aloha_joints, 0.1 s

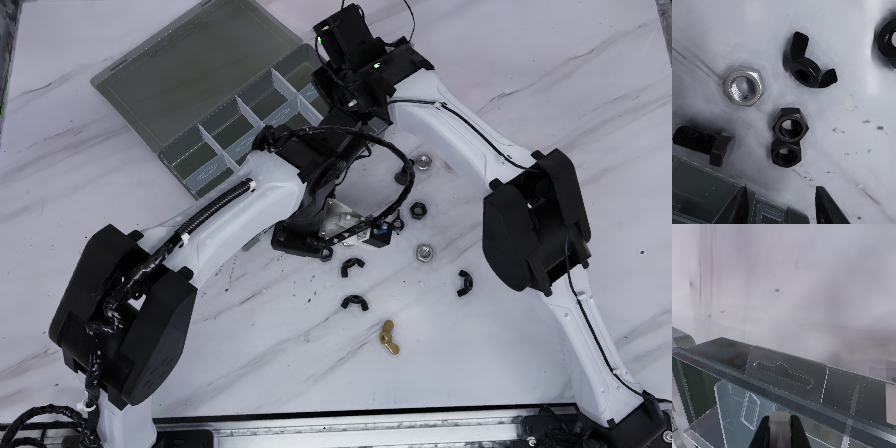R joints 33 146 129 -41 0 84, 518 26 50, 44 27 -86, -67 -54 -51, 12. L joints -39 115 85 -60 0 66, 290 73 56, 0 0 -100, -97 24 0, 44. Camera 12 40 901, 33 -1 -94, -4 -100 0
[-0.679, 2.002, 1.475, -1.049, 0.007, 1.146, 0.46, 0.577, 2.554, 2.252, -0.718, 0.009, 1.471, 0.13]

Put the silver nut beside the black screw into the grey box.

[-0.679, 2.002, 1.475, -1.049, 0.009, 1.146, 0.47, 0.570, 2.562, 2.243, -0.657, -0.014, 1.446, 0.00]
